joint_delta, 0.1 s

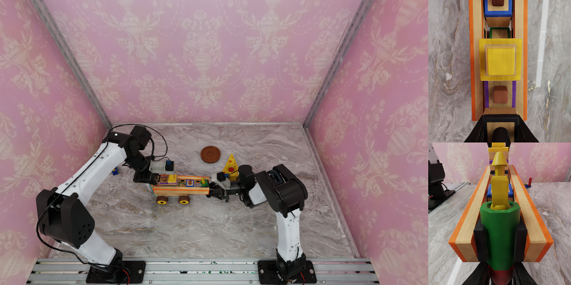R joints 22 118 39 59 -66 -19, 296 -20 63, 1 99 -15, 100 -1 -1, 26. L joints -15 95 87 -77 14 73, 293 184 161, 1 -26 -97, -100 -1 0, 31. Camera -114 -57 872, 64 1 -77, 0 -100 -1

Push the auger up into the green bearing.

R500514490549496518490 L499500500500500500494
